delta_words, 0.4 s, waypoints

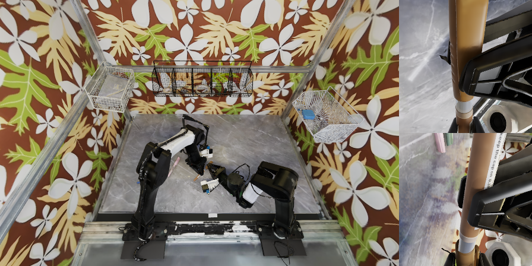R 60 791 409, -62 15 77, -15 -99 7, 16. L 9 786 369, 31 84 -45, 66 -53 -54, 10. Camera 884, 0 78 63, 100 0 0

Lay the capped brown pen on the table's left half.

R left 1 up 3 ccw 1 tipleft 1 close 16 L right 3 up 2 away 5 tipaway 1 tipright 1 close 10
